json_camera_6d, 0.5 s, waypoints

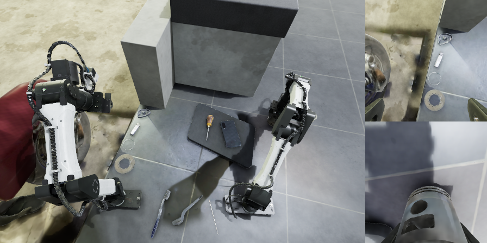R 480 -14 1007, -4 61 79, 91 34 -21, 57. L -314 -64 721, 2 2 100, 100 4 -2, 94. Camera 906, -1 -52 -85
{"right": {"position": [0.480, -0.014, 1.007], "rotation": [0.401, -0.712, 0.576, 0.915, 0.342, -0.215], "gripper": 0.057}, "left": {"position": [-0.314, -0.064, 0.721], "rotation": [0.037, -0.999, 0.022, 0.999, 0.036, -0.024], "gripper": 0.094}}

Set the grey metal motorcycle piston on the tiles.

{"right": {"position": [0.488, -0.025, 1.022], "rotation": [0.403, -0.753, 0.519, 0.915, 0.342, -0.215], "gripper": 0.045}, "left": {"position": [-0.314, -0.064, 0.721], "rotation": [0.037, -0.999, 0.022, 0.999, 0.037, -0.024], "gripper": 0.094}}
